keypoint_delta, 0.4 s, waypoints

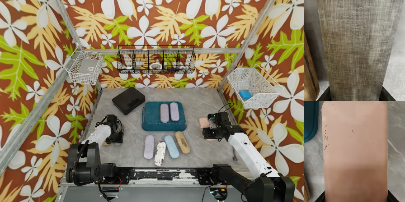R 360 760 349, -2 92 38, 100 0 5, 67. L -245 841 333, 1 100 8, 100 -2 3, 56. Camera 864, -1 77 64, 100 1 0

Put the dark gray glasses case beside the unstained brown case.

R501497502514500503482500501 L498502505482501502514499504
